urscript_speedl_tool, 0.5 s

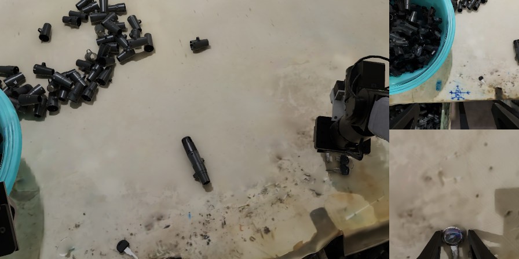R 289 686 362, 4 96 27, 99 0 -13, 34. L -251 390 110, -14 88 46, 96 2 27, 92. Camera 700, 0 86 50, 100 0 0

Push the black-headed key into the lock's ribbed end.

speedl(in_tool([-0.011, -0.050, -0.096, 0.04, -0.02, -0.12]), a=5) # right
rq_move(128) # right
speedl(in_tool([0.000, 0.000, 0.000, 0.00, 0.00, 0.00]), a=5) # left
rq_move(0) # left
